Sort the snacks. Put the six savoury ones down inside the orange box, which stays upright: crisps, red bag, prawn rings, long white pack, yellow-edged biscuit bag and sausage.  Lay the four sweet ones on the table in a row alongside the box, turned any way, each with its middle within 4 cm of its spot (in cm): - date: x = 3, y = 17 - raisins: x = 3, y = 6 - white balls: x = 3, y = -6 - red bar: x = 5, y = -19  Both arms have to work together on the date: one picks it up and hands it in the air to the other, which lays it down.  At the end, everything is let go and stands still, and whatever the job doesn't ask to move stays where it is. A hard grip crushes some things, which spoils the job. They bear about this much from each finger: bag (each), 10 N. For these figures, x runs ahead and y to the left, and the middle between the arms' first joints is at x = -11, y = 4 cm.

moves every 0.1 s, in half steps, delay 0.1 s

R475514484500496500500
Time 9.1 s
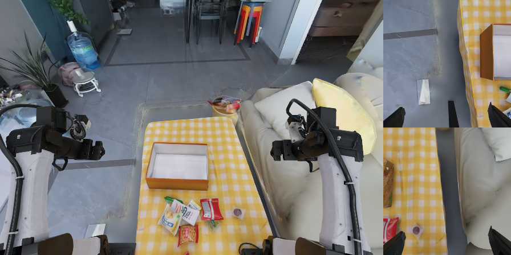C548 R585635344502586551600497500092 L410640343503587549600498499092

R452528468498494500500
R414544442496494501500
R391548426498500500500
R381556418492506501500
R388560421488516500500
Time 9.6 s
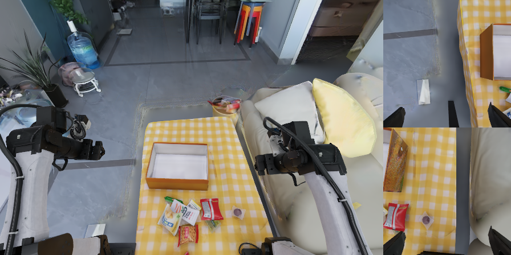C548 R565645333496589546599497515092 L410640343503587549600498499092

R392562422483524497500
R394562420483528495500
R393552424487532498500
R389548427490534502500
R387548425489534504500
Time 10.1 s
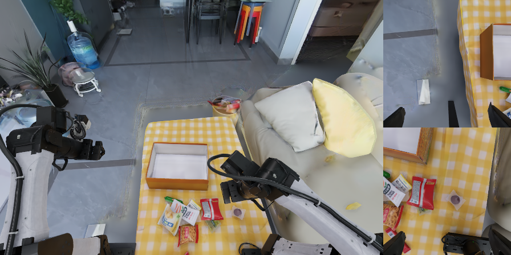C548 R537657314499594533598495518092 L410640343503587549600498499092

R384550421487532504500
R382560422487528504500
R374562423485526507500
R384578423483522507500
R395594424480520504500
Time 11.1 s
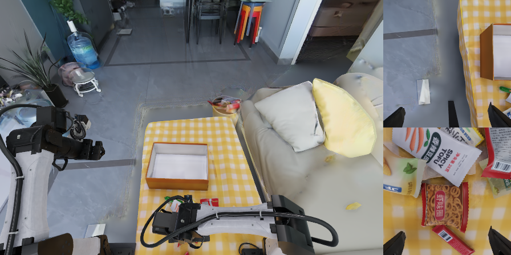C548 R499692293501599517600498504092 L410640343503587549600498499092

R497508494
R503506495
R503506495
R503506495
R501506496
R501506496
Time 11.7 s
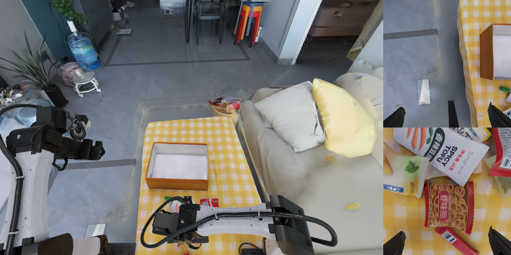C548 R499692292500599515600499503092 L410640343503587549600498499092

R500504498
hold
hold
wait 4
R507526503502500498500
R513552506501500494500
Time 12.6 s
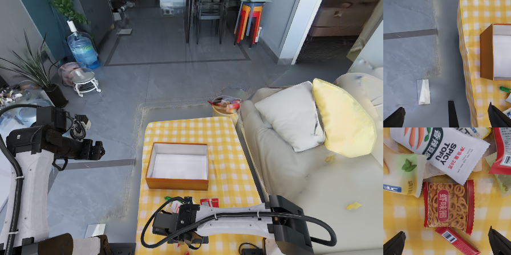C548 R498694292499599515600500502092 L410640343503587549600498499092

R518564507501500492500
R514560510501500492500
R508550511
R506546513
R502534512502498502500
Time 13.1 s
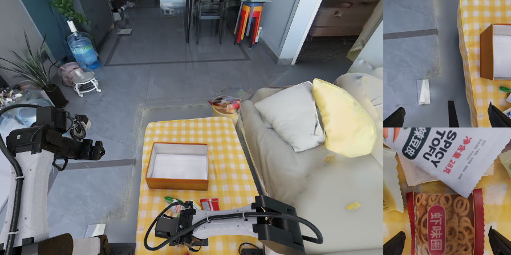C548 R500707292503599514600497501092 L410640343503587549600498499092

R496522511
R496508509502496502495
R499504508502496502495
R501500508502498500495
R503498508
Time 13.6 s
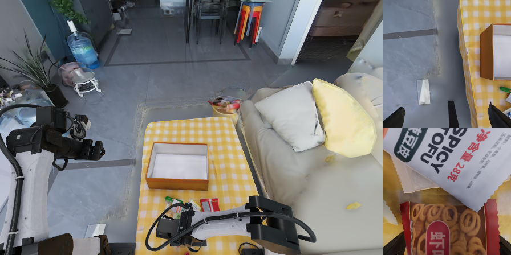C548 R499710293501599515600499502086 L410640343503587549600498499092

R501496508
R501496508
R499496506
R499496506
R497496505
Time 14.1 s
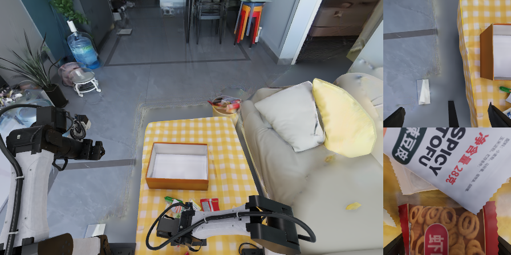C548 R499710293501599515600499502085 L410640343503587549600498499092

R497496505
R496496503
R496496503
R496496503
R496496503
R496496503
R496496501
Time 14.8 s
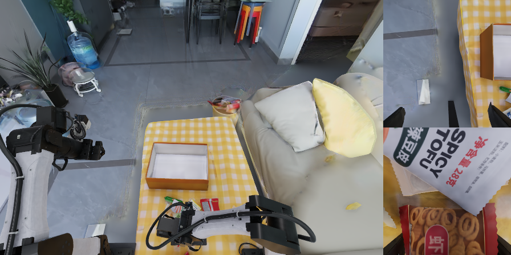C548 R499710294501599515600499502085 L410640343503587549600498499092

hold
hold
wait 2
R500500500500500500495
R500500500500500502495
R500500500500500502495
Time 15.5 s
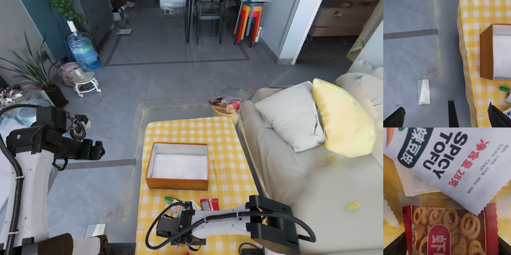C548 R499710294501599516600499502081 L410640343503587549600498499092

R500500500500500500495
R502500500500500500495
R500500500500500500495
R500500500500500500495
R500500500500500500495
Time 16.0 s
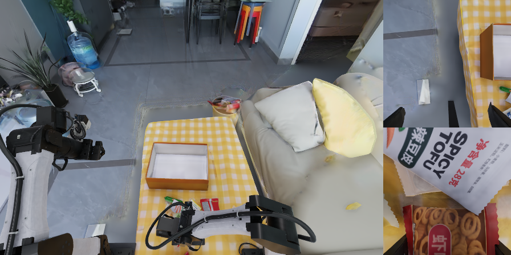C548 R499710294501599516600499502074 L410640343503587549600498499092

hold
hold
hold
R494482499501500504509
R486464501501500508500
R484438501501500508500
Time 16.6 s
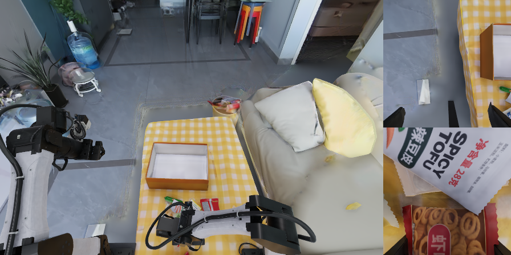C548 R499709294501599515600498502074 L410640343503587549600498499092

R482414501500500510500
R490422500499500508500
R500440498501500504500
R504468499
R498482498
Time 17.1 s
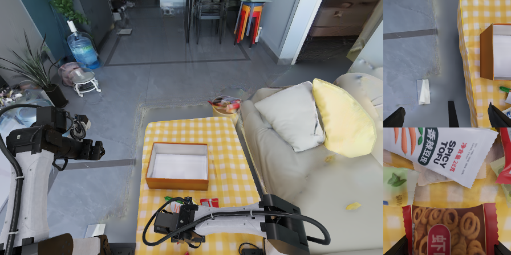C548 R499698294502599515600498502074 L410640343503587549600498499092

R494486499
R494486499
R494486499
R494486499
R496488499
R498490498
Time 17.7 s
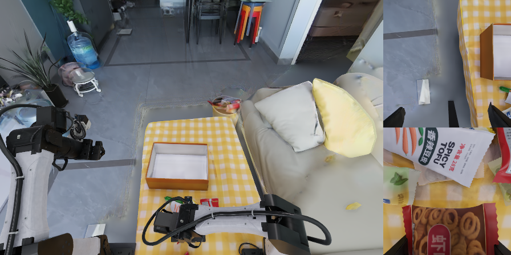C548 R499697294501599516600499502074 L410640343503587549600498499092

R498496500
R498498500
hold
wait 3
R495482519500502500500
R489462539498504500500
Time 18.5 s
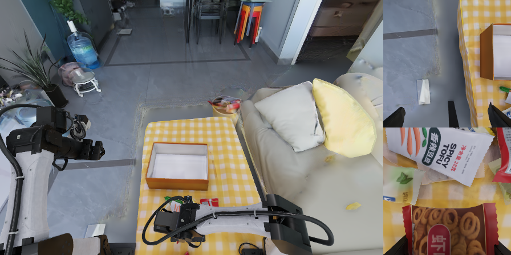C548 R499695294500599516600499502074 L410640343503587549600498499092

R482442589498506502500
R482438625498504502500
R484448649498500498500
R487460651495496495500
R485470651493492495500
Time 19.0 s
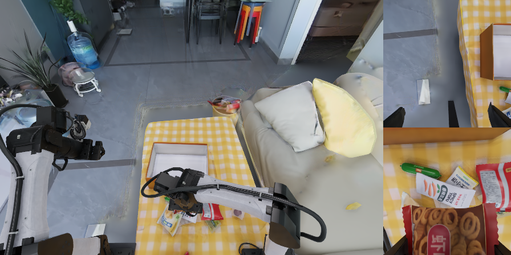C548 R496678320499598518600502492074 L410640343503587549600498499092

R481474654494490499500
R481496652492490499500
R480520650492490499500
R484582623489488496500
R486632600488488492500
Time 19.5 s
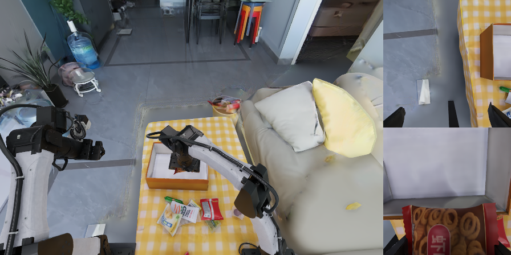C548 R494674354500598518600502491074 L410640343503587549600498499092

R485658552488486492500
R480658522493486493500
R493634493491490494500
R501616486488494492500
R507596484488496492500
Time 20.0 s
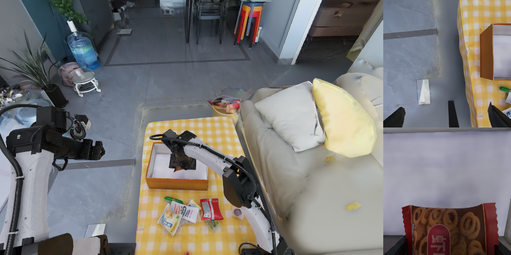C548 R491696363499598519600501495074 L410640343503587549600498499092

R506582487491496494500
R506564487491496494518
R506552487491496494518
R506546487491496494510
R506546487491498494500
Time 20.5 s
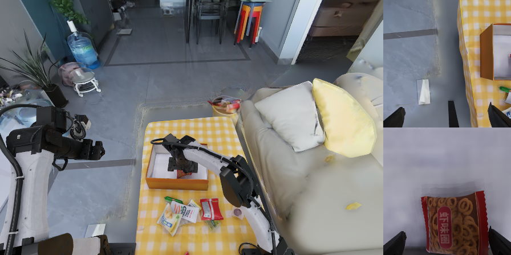C548 R491700363499598519600501496091 L410640343503587549600498499092

R506546487491498494500
R506546487491498494500
R506546487491498494500
R504540489491498496500
R503526491493498497500
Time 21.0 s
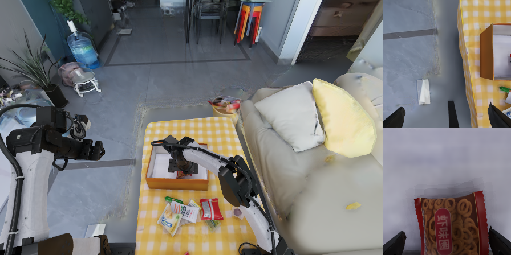C548 R492705362502599517600498496091 L410640343503587549600498499092

R499510494
R497500496
hold
hold
hold
R495474505503500504500
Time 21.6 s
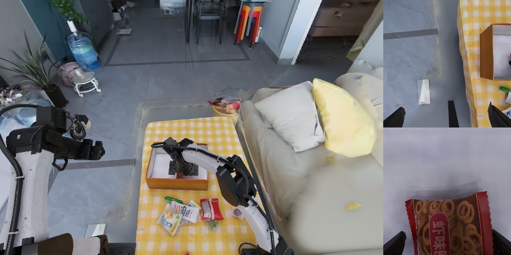C548 R492706362503599515600498497091 L410640343503587549600498499092

R491450508505500505500
R492418514503494508500
R491390520504490511500
R482368511499466516500
R479358498493442518500
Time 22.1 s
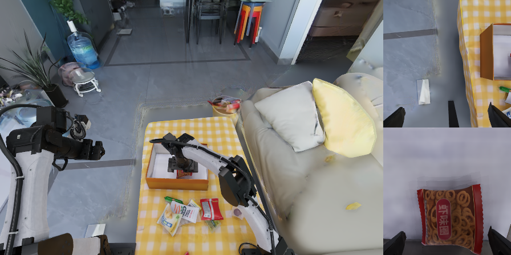C548 R491695361501599512600499503091 L410640343503587549600498499092

R477374476495418515500
R475410454496402511500
R481448430496394503500
R478456423501388504500
R479458416503386504500
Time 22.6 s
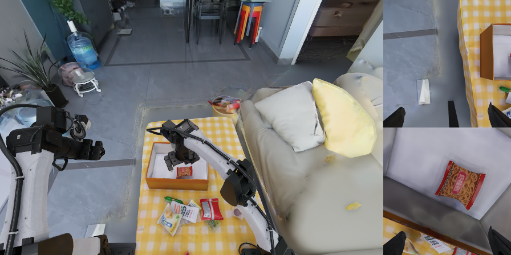C548 R488679353493600504583504556091 L410640343503587549600498499092

R486448413505386505500
R491444416507388507500
R491446418507388507500
R491456418507388505500
R491466418507390503500
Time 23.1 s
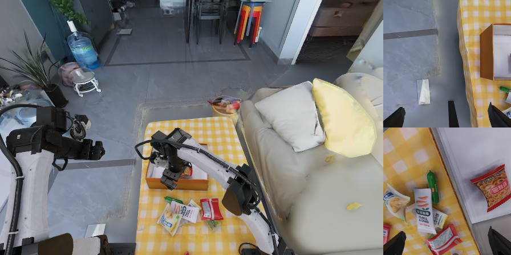C548 R484676337493600499527503596091 L410640343503587549600498499092

R493472418507390503500
R494472420507390503500
R494476422509390503500
R494480424509390503500
R495496428511392504500
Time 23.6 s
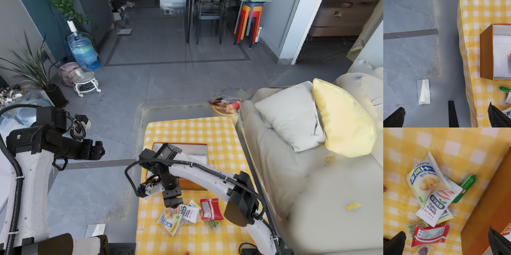C548 R481678319499600495458505591091 L410640343503587549600498499092

R494506434513392504500
R501534447511408504500
R501556461511424504500
R506548487509454503500
R507528505507476503500
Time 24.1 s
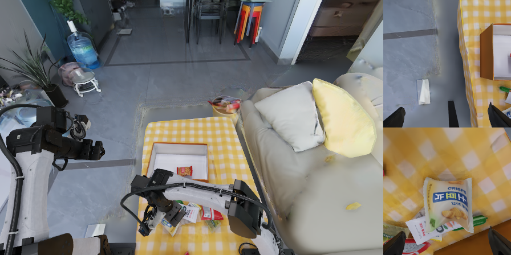C548 R479692307501600497417502555091 L410640343503587549600498499092

R502498512507490505500
R502486510505494505500
R501478508505498505500
R501478508505500505500
R501478508505500503500
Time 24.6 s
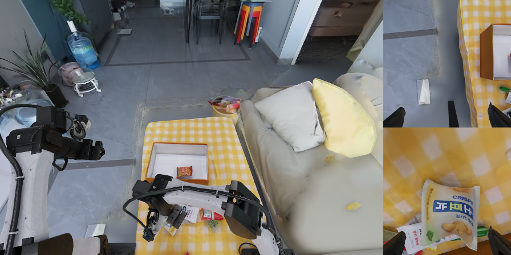C548 R479694307500600498414501551091 L410640343503587549600498499092

R501478508505500503500
R501478506505500505500
R497480505503500506500
R500484502
R500496502
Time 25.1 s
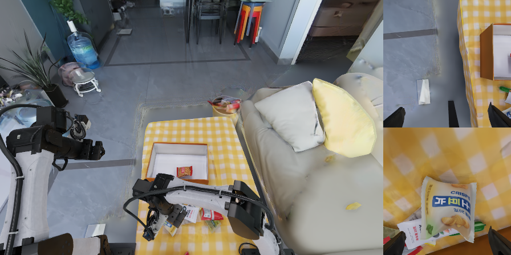C548 R479691308498600500414498551091 L410640343503587549600498499092

hold
hold
R502522502500506498500
R505544503500514498500
R510562500499516496500
R514566499497516492500
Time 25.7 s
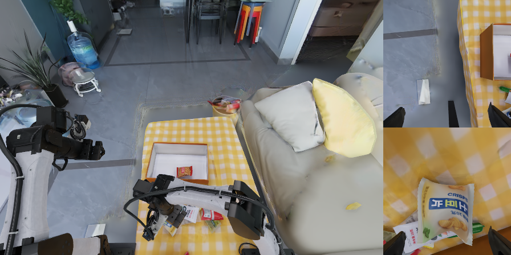C548 R479695308497600500415497553091 L410640343503587549600498499092

R514564499497512492500
R510566500497510492500
R510564498497508492500
R508562499497508492500
R512552498496506491500
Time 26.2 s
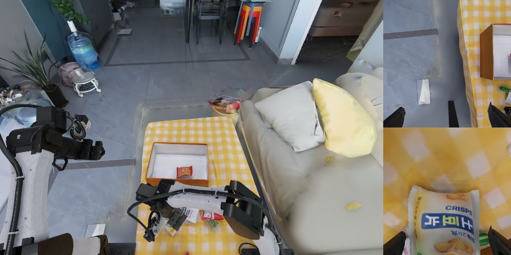C548 R478702308494600501417494555091 L410640343503587549600498499092

R514546498496506491500
R514538498496506491500
R514536498496506491500
R514534498496506491500
R514534498496506491500
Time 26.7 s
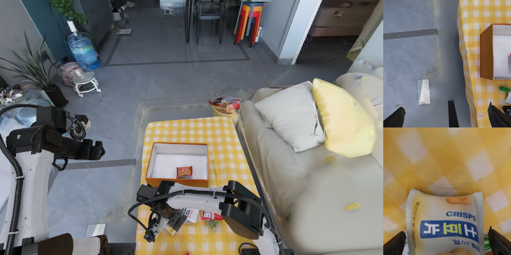C548 R479704308495600501417495556091 L410640343503587549600498499092

R510530498497504492500
R506518499
R502508500
hold
hold
